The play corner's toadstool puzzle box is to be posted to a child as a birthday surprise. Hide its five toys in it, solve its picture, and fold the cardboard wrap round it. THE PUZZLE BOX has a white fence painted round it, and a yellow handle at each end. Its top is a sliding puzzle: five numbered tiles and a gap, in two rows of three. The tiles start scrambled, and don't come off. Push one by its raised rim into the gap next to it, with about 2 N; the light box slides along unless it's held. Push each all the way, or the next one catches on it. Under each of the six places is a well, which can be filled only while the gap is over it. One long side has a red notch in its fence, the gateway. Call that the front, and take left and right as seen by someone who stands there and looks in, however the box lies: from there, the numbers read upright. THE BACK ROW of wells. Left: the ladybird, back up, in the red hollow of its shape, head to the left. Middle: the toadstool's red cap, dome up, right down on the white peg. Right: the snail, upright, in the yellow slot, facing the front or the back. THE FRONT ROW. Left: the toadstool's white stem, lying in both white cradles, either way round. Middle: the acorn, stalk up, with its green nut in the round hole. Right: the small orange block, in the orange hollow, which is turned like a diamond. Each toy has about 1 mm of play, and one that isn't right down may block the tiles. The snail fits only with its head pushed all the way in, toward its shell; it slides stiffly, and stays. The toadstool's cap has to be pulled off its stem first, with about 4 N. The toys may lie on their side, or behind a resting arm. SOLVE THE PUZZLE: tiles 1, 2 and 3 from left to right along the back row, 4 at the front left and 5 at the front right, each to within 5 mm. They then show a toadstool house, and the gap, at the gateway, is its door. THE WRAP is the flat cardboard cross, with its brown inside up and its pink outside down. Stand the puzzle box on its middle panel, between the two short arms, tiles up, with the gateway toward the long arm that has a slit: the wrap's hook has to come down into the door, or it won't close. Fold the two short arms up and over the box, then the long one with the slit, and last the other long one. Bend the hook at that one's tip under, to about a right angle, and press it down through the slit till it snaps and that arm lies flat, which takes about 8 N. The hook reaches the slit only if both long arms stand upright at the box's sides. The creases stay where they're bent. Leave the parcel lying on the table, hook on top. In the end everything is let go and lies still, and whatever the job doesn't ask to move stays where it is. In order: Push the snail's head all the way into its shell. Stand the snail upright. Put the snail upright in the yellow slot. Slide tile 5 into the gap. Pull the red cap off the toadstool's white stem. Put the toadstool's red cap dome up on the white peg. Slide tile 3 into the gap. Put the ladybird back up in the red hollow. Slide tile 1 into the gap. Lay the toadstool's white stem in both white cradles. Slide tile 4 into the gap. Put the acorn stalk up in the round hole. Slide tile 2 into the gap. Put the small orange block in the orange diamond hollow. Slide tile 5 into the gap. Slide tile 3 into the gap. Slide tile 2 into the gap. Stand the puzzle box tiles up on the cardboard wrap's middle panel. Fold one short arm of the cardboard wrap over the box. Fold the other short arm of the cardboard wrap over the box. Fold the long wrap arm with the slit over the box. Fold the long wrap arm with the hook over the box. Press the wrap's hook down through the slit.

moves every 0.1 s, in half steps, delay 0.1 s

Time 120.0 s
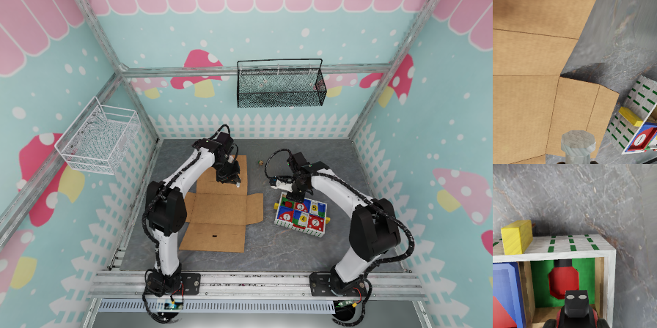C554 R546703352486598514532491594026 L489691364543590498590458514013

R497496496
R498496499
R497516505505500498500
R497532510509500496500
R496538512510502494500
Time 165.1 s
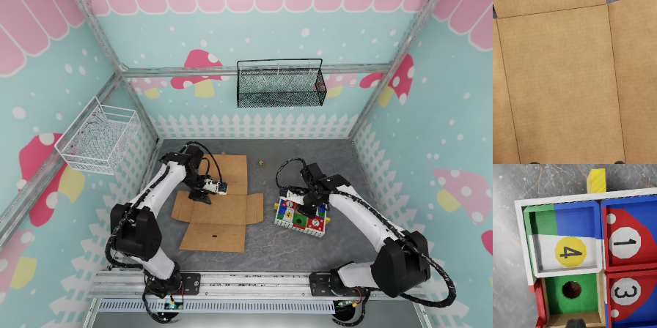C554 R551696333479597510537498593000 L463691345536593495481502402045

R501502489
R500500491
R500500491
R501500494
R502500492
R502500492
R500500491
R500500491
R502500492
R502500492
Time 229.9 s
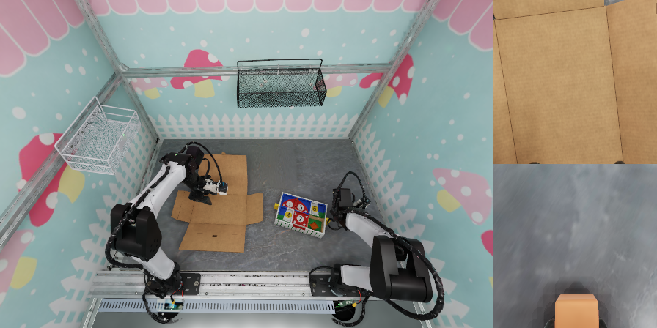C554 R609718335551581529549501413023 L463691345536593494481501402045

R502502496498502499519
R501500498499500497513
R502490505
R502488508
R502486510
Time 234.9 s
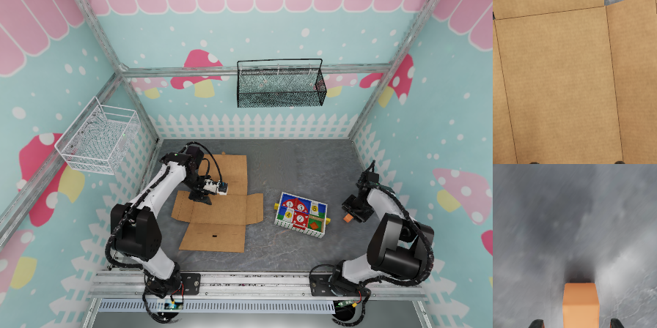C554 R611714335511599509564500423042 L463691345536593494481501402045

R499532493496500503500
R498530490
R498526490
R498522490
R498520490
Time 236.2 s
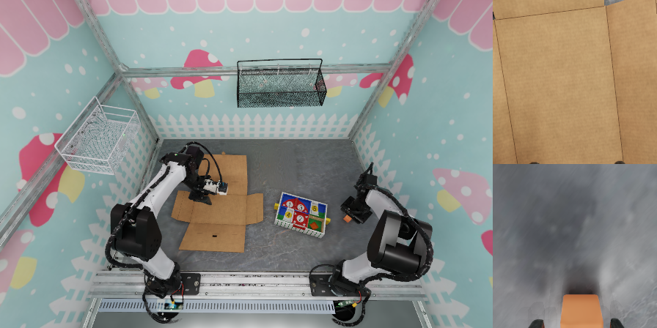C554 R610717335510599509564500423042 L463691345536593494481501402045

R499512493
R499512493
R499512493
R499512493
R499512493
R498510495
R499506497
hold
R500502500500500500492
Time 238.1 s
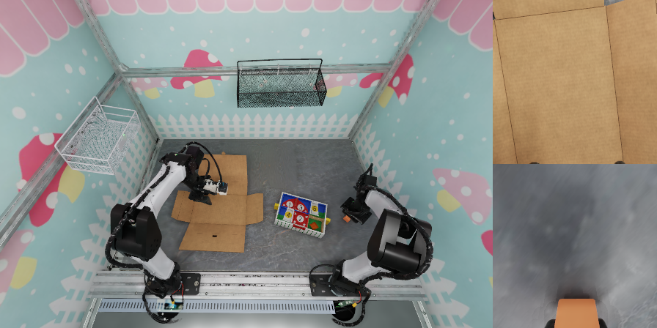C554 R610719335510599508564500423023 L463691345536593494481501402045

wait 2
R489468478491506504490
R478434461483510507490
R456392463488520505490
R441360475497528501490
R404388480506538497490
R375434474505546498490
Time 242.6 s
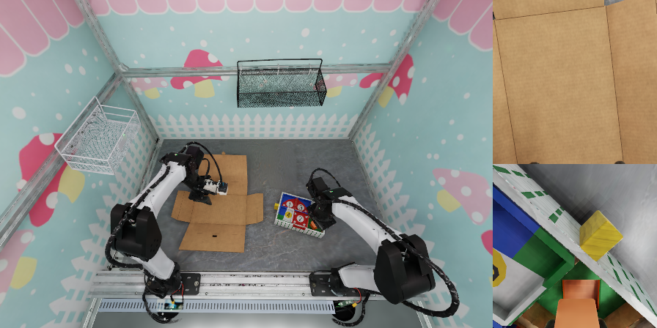C554 R570710326509599506544502410023 L463691345536593494481501402045

R505514498500500496490
R505514496
R505512496498500495490
R505506498
R505504498
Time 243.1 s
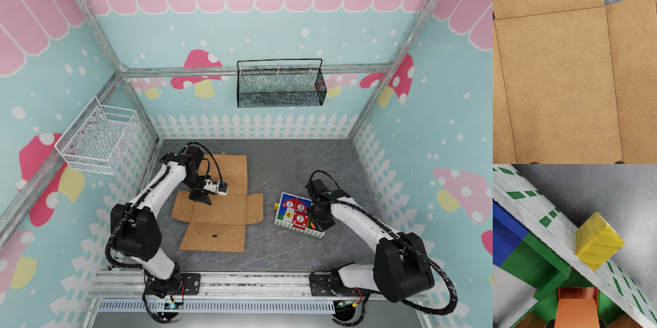C554 R571712325509599506544501410023 L463691345536593494481501402045

R505502498
R505502498
R505502498
R505502498
R505502498
R505502498
R504500497
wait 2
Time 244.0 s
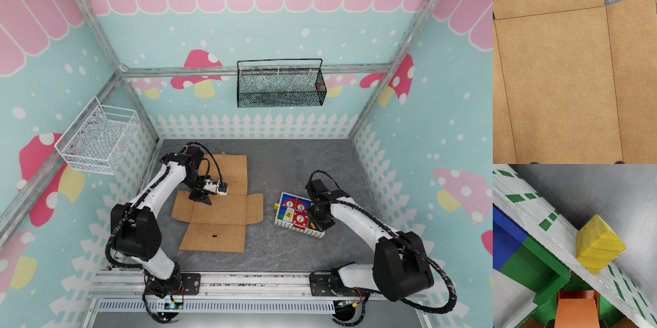C554 R571712325510599506544501410023 L463691345536593494481501402045

hold
hold
hold
hold
hold
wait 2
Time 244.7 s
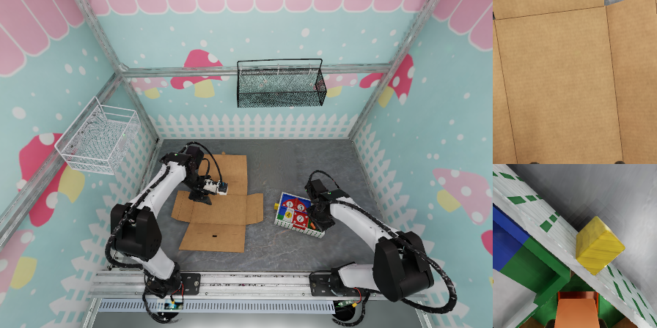C554 R571712325511599506544501410023 L463691345536593494481501402045

R500502500
R499502502
hold
R499502502
R498502504
R498504504
R498504504
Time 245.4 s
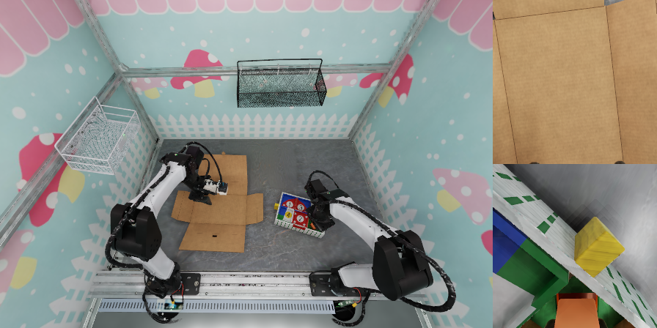C554 R571713325512599505544500410023 L463691345536593494481501402045

R498506504
R499506502
R499508502
R499506502
R499506502
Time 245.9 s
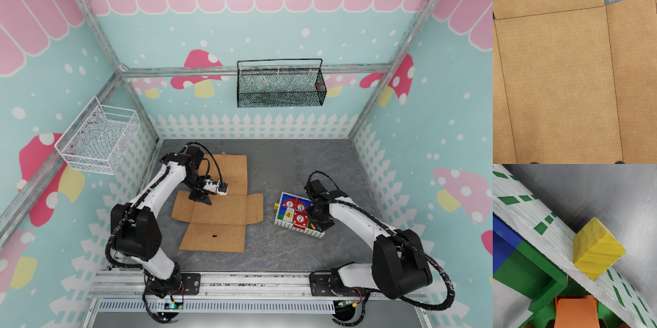C554 R571714325512599505544499410023 L463691345536593494481501402045

R499506502
R499508502
R499506502
R499506502
R499504502
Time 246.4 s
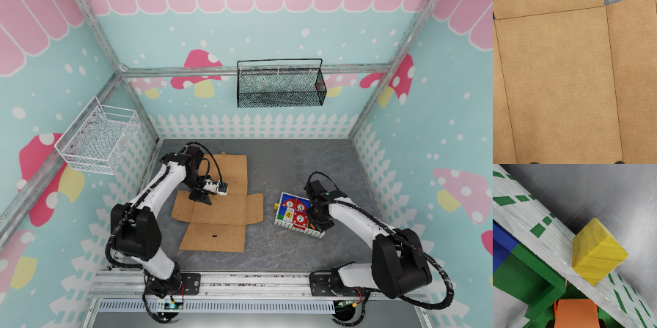C554 R571715325512599505544499410023 L463691345536593494481501402045

hold
hold
hold
R499502502500498500514
R499500502500498500507
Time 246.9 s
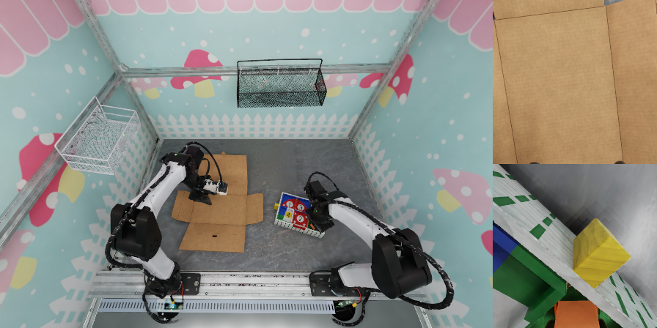C554 R571715325512599505544500410025 L463691345536593494481501402045

hold
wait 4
R502500496498500499500
R502500492496500500500
R505480487494500499500
R507462483493502496500
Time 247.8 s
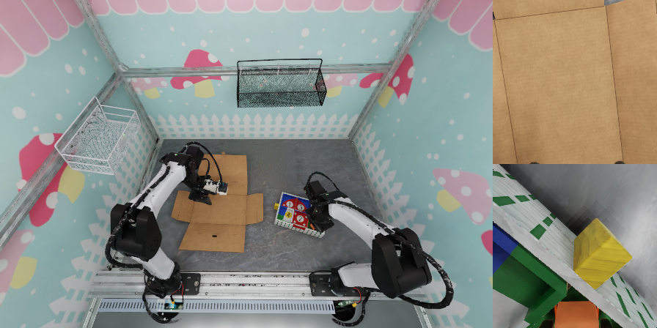C554 R571715325512599505544499410030 L463691345536593494481501402045

R507436483496504491500
R507414488502508488500
R486404492510504485500
R471404496517500484500
R479434493512500486500
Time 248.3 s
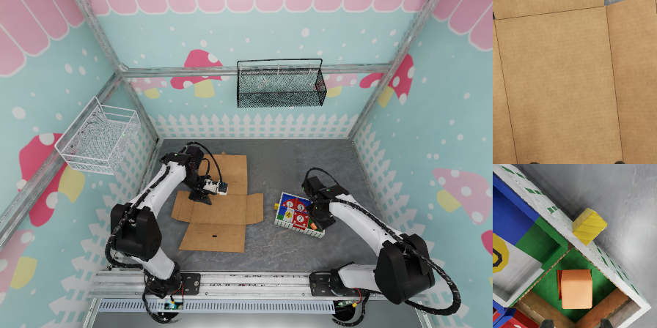C554 R568702325518598508546499411030 L463691345536593494481501402045

R498460492507506490500
R514480491503510495500
R514484496502508496500
R510484498503506499500
R507484499503506499500
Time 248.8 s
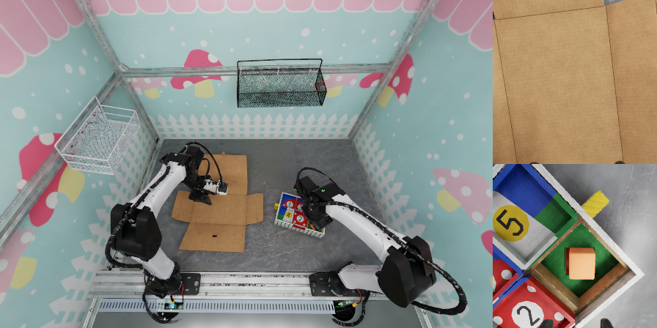C554 R566699324521597510547498412030 L463691345536593494481501402045

R507484499503506499500
R506484501504504500500
R506484501
R505484503
R505484503
R505484503
R505484503
R505484503
R505486503
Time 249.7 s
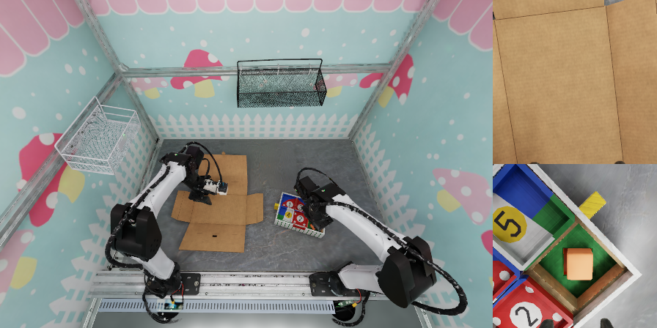C554 R567699323522597510546499411030 L463691345536593494481501402045

R504488502
R502494501
hold
hold
hold
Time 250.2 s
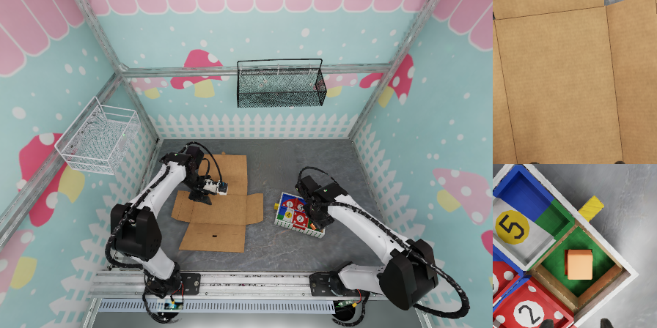C554 R567698323522597511546500411030 L463691345536593494481501402045

R507506529500498504492
R516514556502492510492
R513516561501488512484
R510530566500488513486
R510536571500490513489
R506536565500492513492
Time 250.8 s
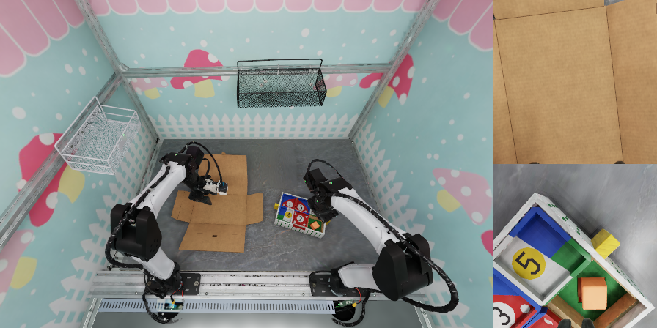C554 R573700332520598509544500410005 L463691345536593494481501402045

R501544546501494512495
R490548527502496510500
R487548511498496508500
R490550497494498506500
R490544488492498507500
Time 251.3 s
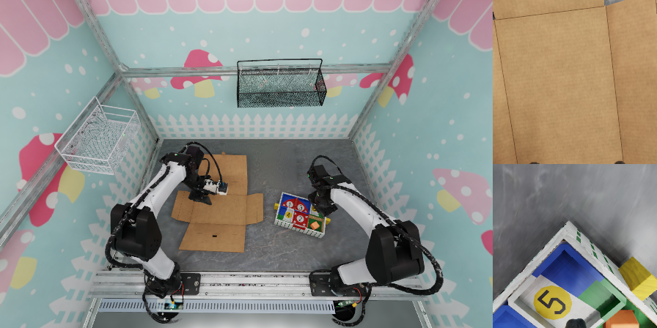C554 R575706338518598510543501410000 L463691345536593494481501402045

R489536483492498507500
R488534480490496506500
R487534477489496508500
R486536472485496508500
R484538466482496508500
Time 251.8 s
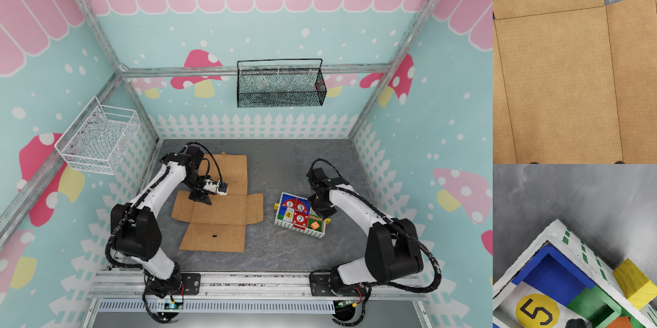C554 R575709335518598507543499410000 L463691345536593494481501402045

R482542452475498509500
R481548438469500511500
R477552408465500511500
R474554379461502509500
R472548378461500509500
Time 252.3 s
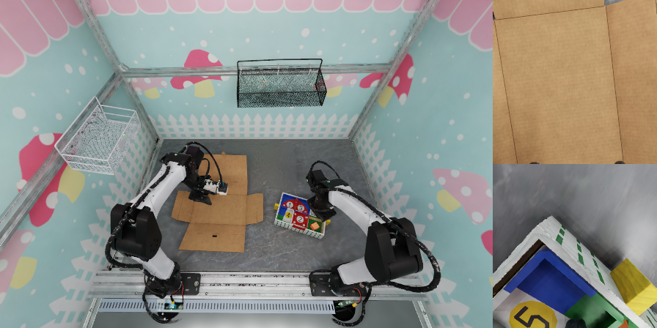C554 R574710332517598505543497410000 L463691345536593494481501402045

R474542379464500508500
R475540382465500506500
R475540385468500505500
R477540390468500505500
R483540400465500506500
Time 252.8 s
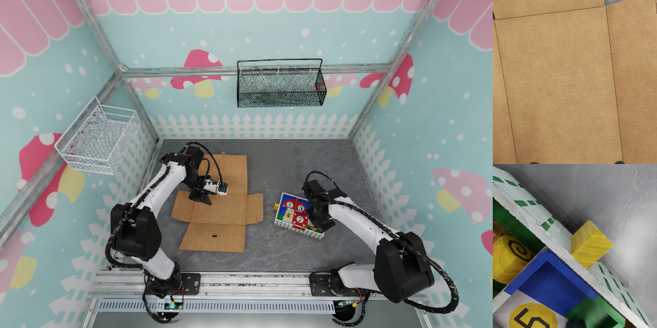C554 R571710322517598505544497410000 L463691345536593494481501402045

R486540404465498506500
R487540409462498507500
R490542408460498506500
R493542419460498506500
R496542423463498505500
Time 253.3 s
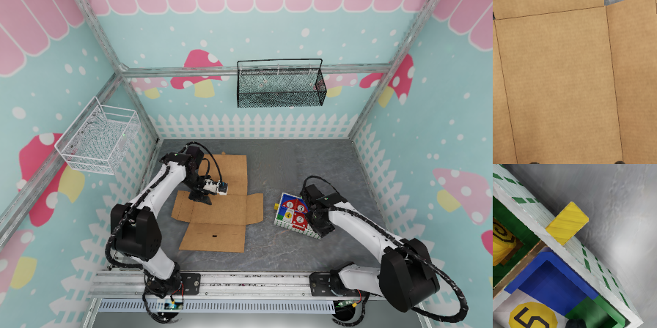C554 R570710319517598506544497410000 L463691345536593494481501402045

R496530452478498504500
R497518480490500502500
R497520480490498502500
R496508491497500501500
R496496503502500501500
R496480498
R499462493498496499500
R504444518501496494500
R509438543503496490500
R507444558503498490500
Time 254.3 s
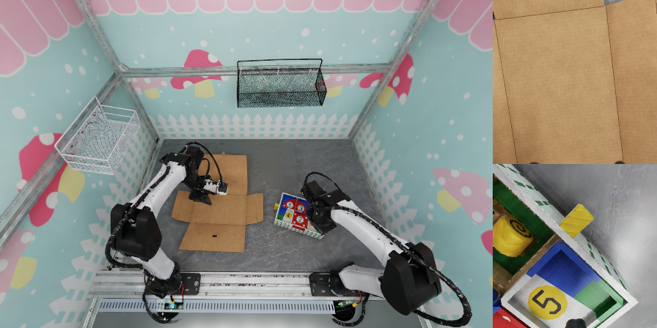C554 R569702323518598510544501410000 L463691345536593494481501402045

R506456560501498489500
R505480532498496492500
R505496512496496495500
R506506494493496496500
R503508495493496496500
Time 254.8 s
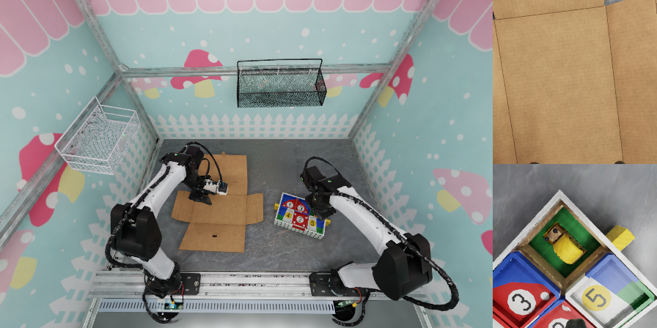C554 R570695331521597513543502410000 L463691345536593494481501402045

R502508496495496497500
R500508500
R500508500
R500508500
R500508500
R498508499
R500508500
R500508500
R500508500
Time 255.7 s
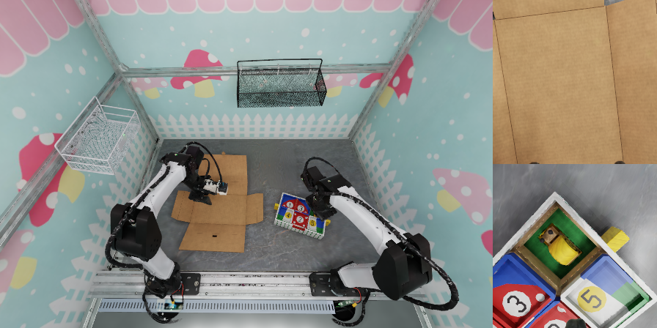C554 R570695331521597512544501410000 L463691345536593494481501402045

R498508499
R498508499
R498506499
R500506500
R500506500
R498506499
R498506499
R500506500
R500506500
R498506499
R498506499
R500506500
R485516524498498504500
R469524549499498511500
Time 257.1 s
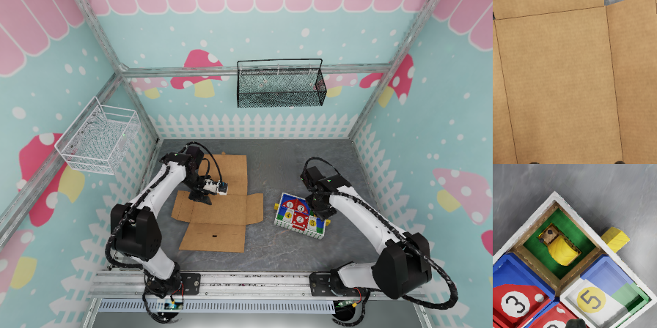C554 R570696331522597511544500410000 L463691345536593494481501402045

R465526554501498512500
R459532564503498515500
R454536569502498517500
R459534560500498516500
R468540542502498513500
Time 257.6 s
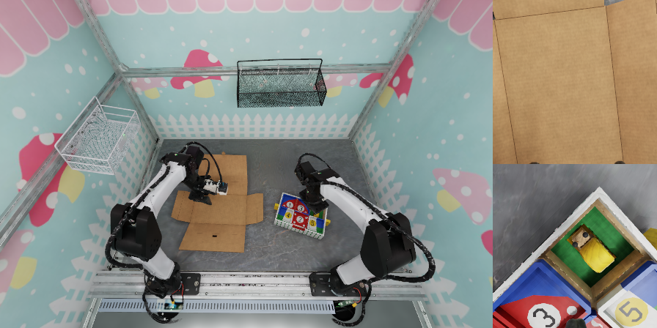C554 R565703342519598509544499410000 L463691345536593494481501402045

R480544521502500510500
R486540506501500507500
R490544493494498506500
R493538487493498505500
R496532486493498505500
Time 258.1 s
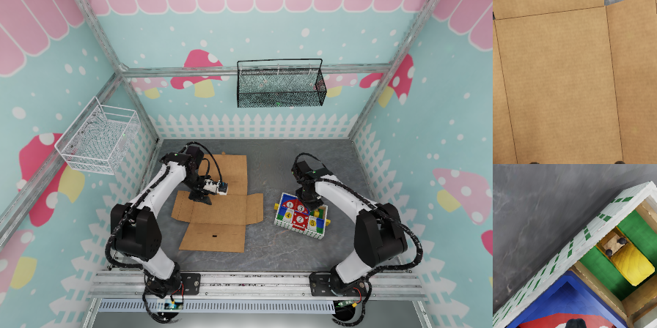C554 R564707344518598509544500410000 L463691345536593494481501402045

R497532485492500507500
R497532480490500506500
R497534476486500506500
R497536471484498505500
R505540464479498500500
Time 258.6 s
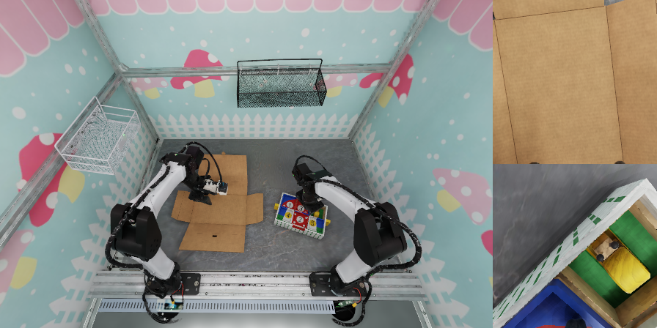C554 R565710343518598507544498410000 L463691345536593494481501402045

R516544454477496497500
R543542441473496495500
R566546427470496493500
R565546426471498491500
R559546427473498495500
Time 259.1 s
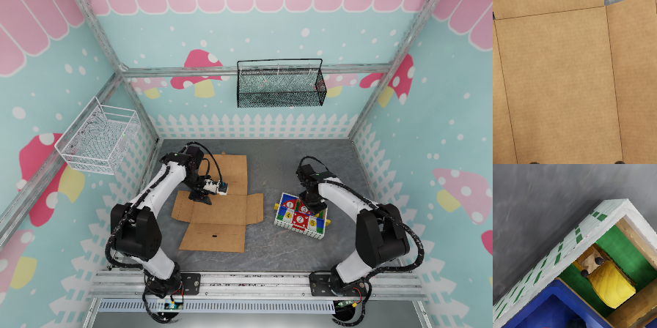C554 R571710340519598505545496411000 L463691345536593494481501402045

R553544431474498498500
R551544430473500499500
R546544431473500499500
R535544435473500499500
R531544433474500498500
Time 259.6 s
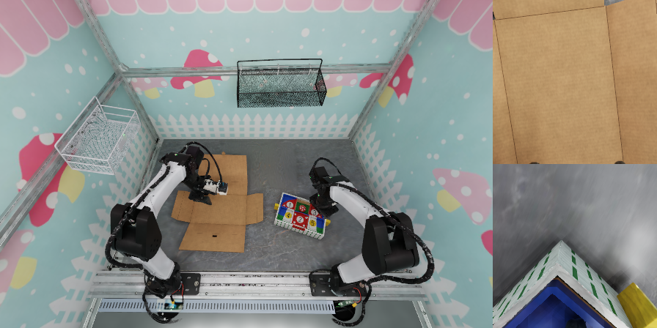C554 R580710337519598504544495410000 L463691345536593494481501402045

R527544433472500497500
R530544430470502493500
R527544433470504493500
R523546435470504493500
R510536456480502499500
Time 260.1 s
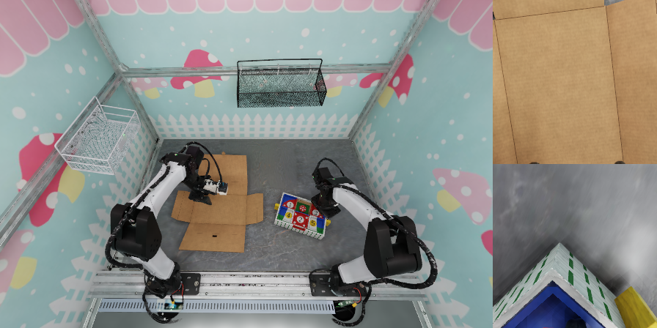C554 R580710337518598506545497411000 L463691345536593494481501402045

R499524477491500504500
R498512487495500504500
R496498498503500504500
R500480491501504503500
R502464483497508501500
R472442492500508496500
R439430504505510491500
R432442509506506492500
R448466504505506496500
R475490496497506496500
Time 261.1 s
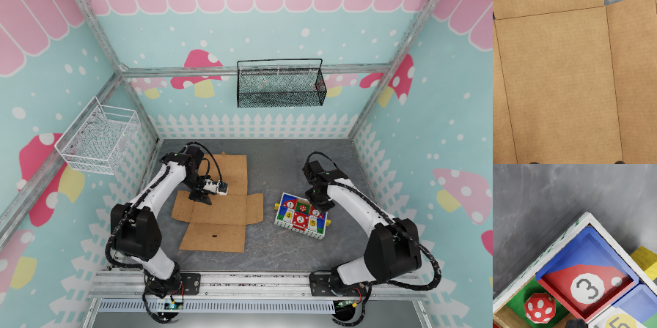C554 R570698339520597511545501411000 L463691345536593494481501402045

R486496497497506496500
R482494504
R479492505501500498500
R481494506
R482496504500498500500
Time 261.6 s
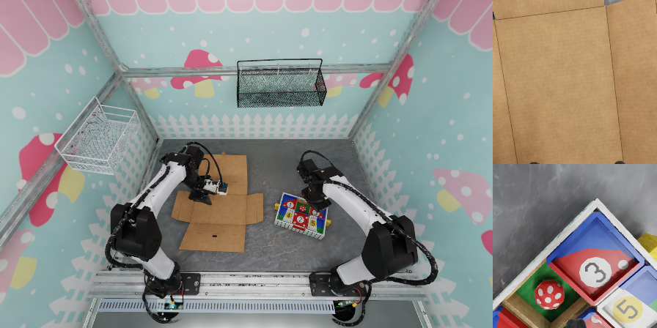C554 R568697340522597510544500410000 L463691345536593494481501402045

R481496506
R485498503
R488500501
R494502499
R495502497
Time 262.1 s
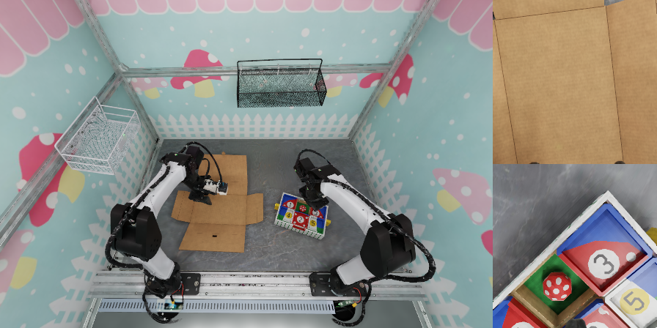C554 R566696340521597511544500410000 L463691345536593494481501402045

R494502499
R494504499
R494502499
R494502499
R494502499
R493502501
R493502501
R495502502
R497502501
R497502501
R497502501
R497502501
R497502501
R497502501
hold
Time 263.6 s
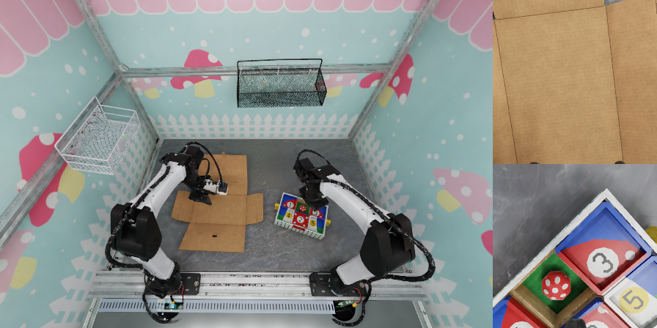C554 R566696340522597510544500410000 L463691345536593494481501402045

hold
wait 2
R475514487501502507500
R451528474501504512500
R429540462500504518500
R444536465500506518500
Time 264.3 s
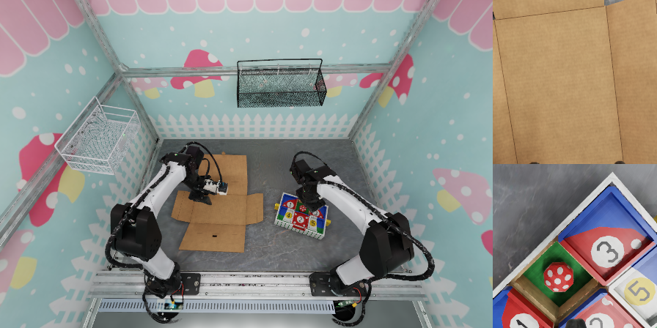C554 R560699338520597511545500411000 L463691345536593494481501402045

R463548476500506513500
R475562482501502512500
R487558482498500508500
R493544483495498504500
R495528493497498505500
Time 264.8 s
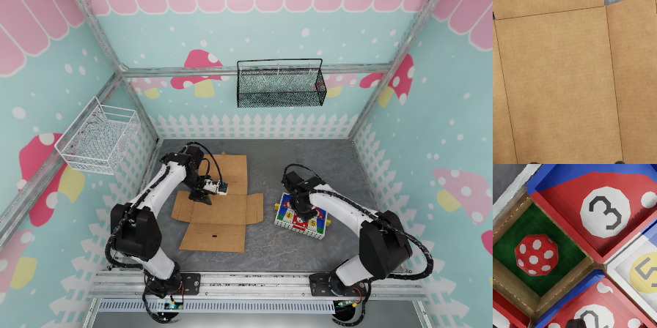C554 R556707334517598509544501410000 L463691345536593494481501402045

R498526492495500504500
R500528487492500502500
R501526485489500503500
R501528485489500503500
R501528485489500503500
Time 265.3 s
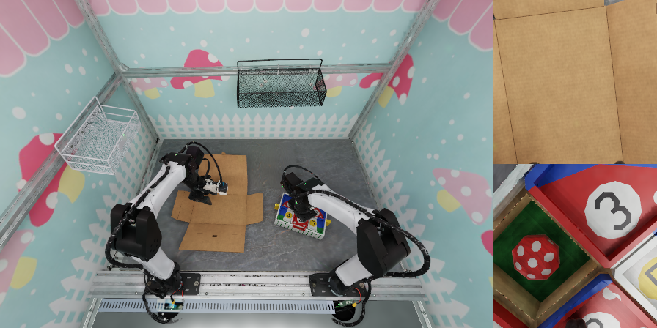C554 R556710334517598508544500410000 L463691345536593494481501402045

R502530492492498502500
R504530497495496502500
R514532525497496501500
R523534551497496501500
R529534565
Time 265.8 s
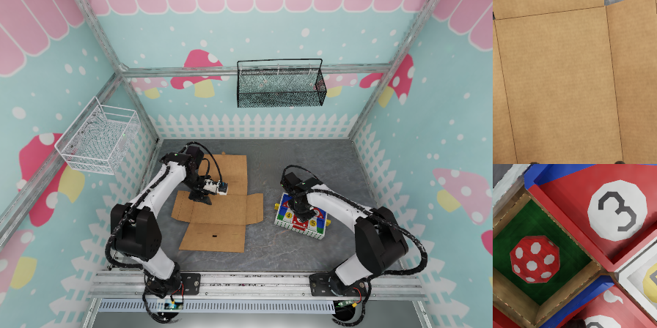C554 R557710336517598507545499411000 L463691345536593494481501402045

R530536563
R523536546496498500500
R520538535
R515538531496498500500
R514538530497500501500
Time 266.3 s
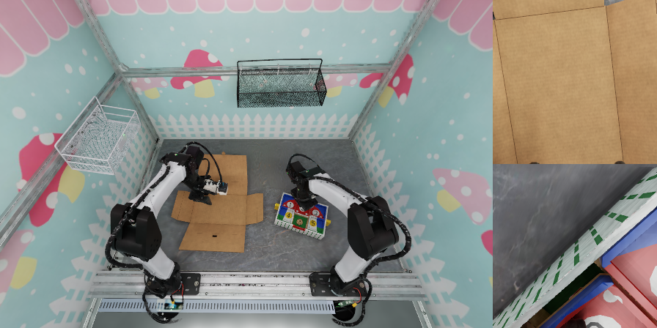C554 R561710347517598508544500410000 L463691345536593494481501402045

R511536526499500502500
R508534523502500501500
R508536515
R508536511499500502500
R506530497494500503500
R504524480489498503500
R505512482492498502500
R506498485495498502500
R508480486495500502500
R509462482493504501500
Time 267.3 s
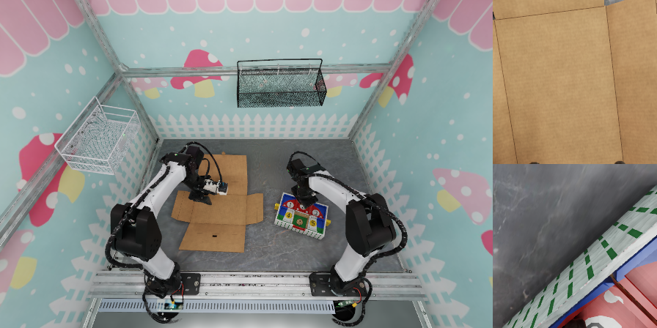C554 R561710348518598507544499410000 L463691345536593494481501402045

R495442454497506496500
R480430428504506493500
R467430414506502492500
R461436416507496495500
R486466441503500495500
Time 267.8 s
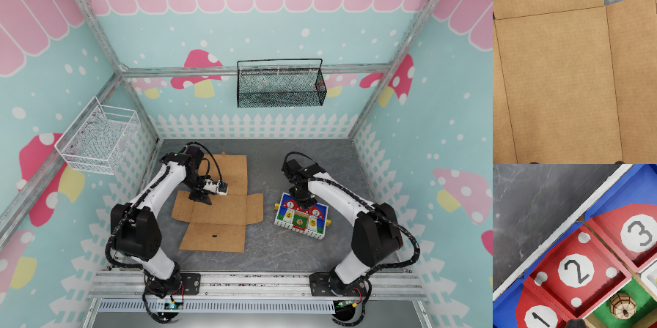C554 R554698340519598511546502411000 L463691345536593494481501402045

R505488464498504495500
R518500480497506494500
R519504485498504495500
R516504488
R515504490
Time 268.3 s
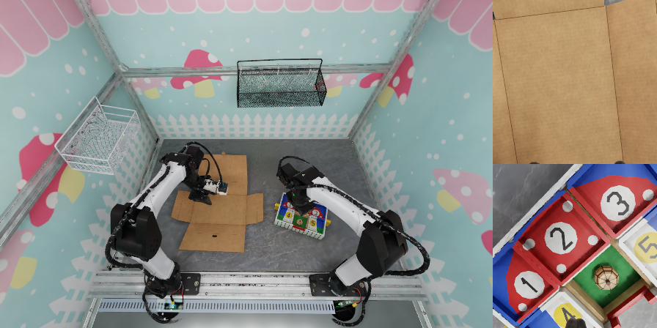C554 R553696336520597512545501411000 L463691345536593494481501402045

R515504490
R513504489
R513502489
R513504489
R513504489
R513504489
R515504490
R515504490
R512500490
R511498492
